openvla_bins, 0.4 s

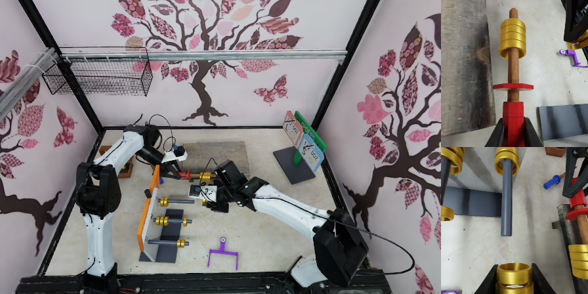R -51 190 812, -63 32 71, 4 -90 44, 36. L -166 109 894, 70 60 38, -10 62 -78, 20. Camera 889, 0 -64 -77

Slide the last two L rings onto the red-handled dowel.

150 105 144 147 134 127 80 128 128 128 128 128 128 0
